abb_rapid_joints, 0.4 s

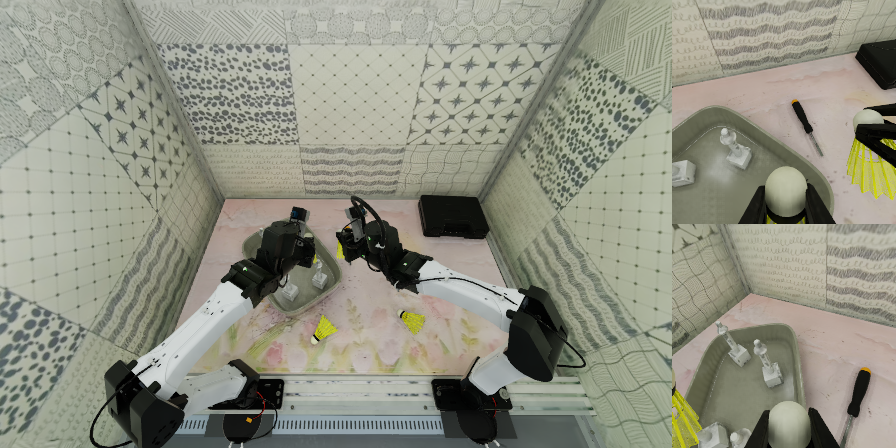R joints 47 90 68 2 7 13, 364 42 247, 73 59 -36, 57 -81 -17, 24. L joints -32 65 61 -26 -11 -8, 329 140 267, 81 -29 -51, -32 -95 4, 24. Camera -108 56 863, 64 1 -77, 0 -100 -1
T_ROB_R: MoveAbsJ [46.7,90.5,68.3,2.5,7.3,12.6], vmax, fine, tool0;
T_ROB_R: g_MoveTo 23.6;
T_ROB_L: MoveAbsJ [-32.2,65.2,61.2,-26.4,-10.9,-8.5], vmax, fine, tool0;
T_ROB_L: g_MoveTo 23.8;

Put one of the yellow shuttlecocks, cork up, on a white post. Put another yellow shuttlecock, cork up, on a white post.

T_ROB_R: MoveAbsJ [60.2,99.5,68.2,41.8,15.3,1.4], vmax, fine, tool0;
T_ROB_R: g_MoveTo 0.0;
T_ROB_L: MoveAbsJ [-10.6,64.8,50.4,13.8,-2.1,0.2], vmax, fine, tool0;
T_ROB_L: g_MoveTo 0.0;
